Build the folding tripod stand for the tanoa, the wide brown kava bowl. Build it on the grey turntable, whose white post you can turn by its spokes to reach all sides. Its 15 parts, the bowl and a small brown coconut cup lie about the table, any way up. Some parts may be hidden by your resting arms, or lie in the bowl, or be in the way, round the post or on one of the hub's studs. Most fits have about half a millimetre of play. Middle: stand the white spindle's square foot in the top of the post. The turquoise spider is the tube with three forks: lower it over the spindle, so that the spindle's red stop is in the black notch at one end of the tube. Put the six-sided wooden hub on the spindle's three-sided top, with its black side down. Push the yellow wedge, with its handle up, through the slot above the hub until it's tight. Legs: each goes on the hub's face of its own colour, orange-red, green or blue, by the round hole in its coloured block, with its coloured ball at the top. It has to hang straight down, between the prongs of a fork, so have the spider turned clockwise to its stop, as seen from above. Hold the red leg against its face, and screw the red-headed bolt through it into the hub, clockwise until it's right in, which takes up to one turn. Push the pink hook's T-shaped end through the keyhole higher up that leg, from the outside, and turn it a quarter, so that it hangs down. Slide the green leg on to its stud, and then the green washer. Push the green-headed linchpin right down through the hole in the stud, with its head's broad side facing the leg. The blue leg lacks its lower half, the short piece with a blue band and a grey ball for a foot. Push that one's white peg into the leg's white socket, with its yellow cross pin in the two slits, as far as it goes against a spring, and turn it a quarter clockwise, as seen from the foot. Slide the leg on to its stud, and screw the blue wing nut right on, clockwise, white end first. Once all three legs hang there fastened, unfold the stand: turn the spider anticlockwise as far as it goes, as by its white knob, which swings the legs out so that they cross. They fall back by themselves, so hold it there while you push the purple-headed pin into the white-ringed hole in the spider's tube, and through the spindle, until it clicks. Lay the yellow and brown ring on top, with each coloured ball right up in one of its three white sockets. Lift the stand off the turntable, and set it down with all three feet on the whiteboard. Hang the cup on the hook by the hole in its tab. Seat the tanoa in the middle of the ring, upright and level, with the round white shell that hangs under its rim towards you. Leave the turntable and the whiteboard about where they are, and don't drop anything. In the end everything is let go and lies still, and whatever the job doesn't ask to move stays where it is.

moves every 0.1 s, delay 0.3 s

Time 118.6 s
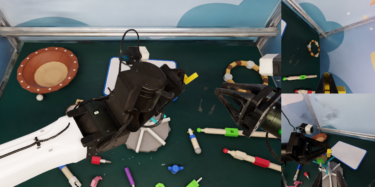C557 R544589311433521571574524563022 L527598328562525575541409497010

L506496495501499493492
L507496495501499493492
L506495496502499494492
L504493497502499494492
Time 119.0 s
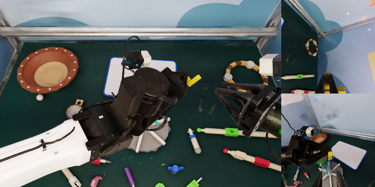C557 R544589311433521571574524563022 L529599327562523575537407498010

L502491498502499495492
L501490498502499495492
L501490498502499495492
L501490498502499495492
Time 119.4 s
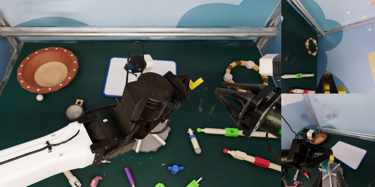C557 R544589311433521571574524563022 L530600326563523574536407499010

L501491498502500496492
L500493499501500497492
L499495500
L499496500
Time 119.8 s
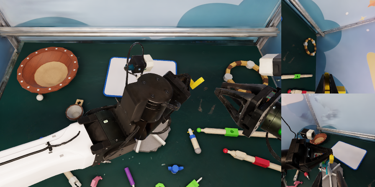C557 R544589311433521571574524563022 L530599326563521575534406498010

L499497499
L499498499
L499498500
L499498499
